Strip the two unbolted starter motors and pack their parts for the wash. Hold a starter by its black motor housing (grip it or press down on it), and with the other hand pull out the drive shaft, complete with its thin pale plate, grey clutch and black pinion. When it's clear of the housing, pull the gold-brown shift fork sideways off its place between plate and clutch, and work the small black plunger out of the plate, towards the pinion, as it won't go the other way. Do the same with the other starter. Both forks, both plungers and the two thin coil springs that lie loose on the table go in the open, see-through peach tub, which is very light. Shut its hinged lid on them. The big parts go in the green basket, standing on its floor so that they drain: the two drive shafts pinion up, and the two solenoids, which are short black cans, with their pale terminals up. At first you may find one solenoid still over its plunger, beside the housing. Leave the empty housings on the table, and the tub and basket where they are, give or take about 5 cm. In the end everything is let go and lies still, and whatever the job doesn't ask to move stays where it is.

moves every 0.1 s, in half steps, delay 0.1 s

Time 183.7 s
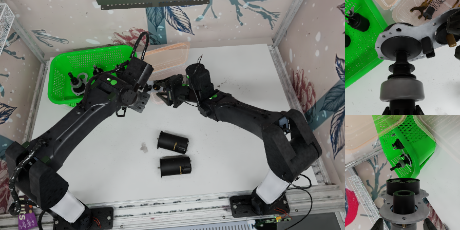C562 R481668364418538543512585449042 L463668353491588547588529462026

R485506509
R490502507
R494500506
R494498502
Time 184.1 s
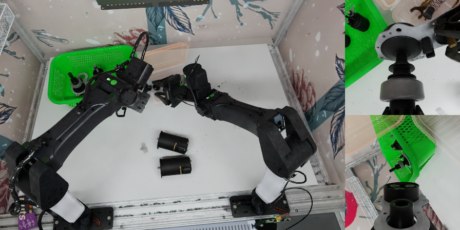C562 R480670366418538543512585449042 L463668353491588547588529462026

R496496502
R496498500
R496498500
hold
hold
